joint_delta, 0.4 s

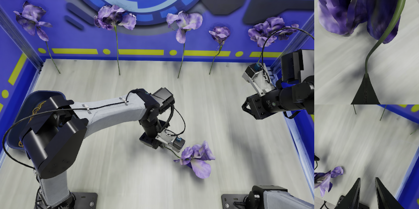R joints -1 71 69 -65 -10 -23, 275 -283 197, 38 17 -91, 42 -91 0, 33. L joints -47 114 78 -52 26 75, 193 -8 34, -31 -30 -90, -83 55 10, 0. Camera -11 5 702, 50 1 -87, 1 -100 0

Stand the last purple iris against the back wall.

R500500500500500500501 L501487534481486496500
